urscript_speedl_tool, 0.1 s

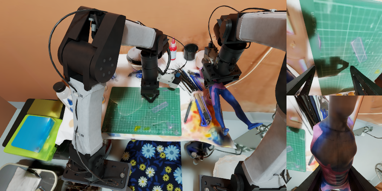R 217 485 386, -2 100 7, 99 0 16, 55. L -14 550 413, -2 99 -12, -5 -12 -99, 85. Camera 569, -7 81 59, 100 9 0

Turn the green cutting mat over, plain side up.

speedl(in_tool([0.000, 0.000, 0.000, 0.00, 0.00, 0.00]), a=5) # right
rq_move(172) # right
speedl(in_tool([0.003, 0.023, -0.022, 0.00, 0.00, 0.00]), a=5) # left
rq_move(21) # left
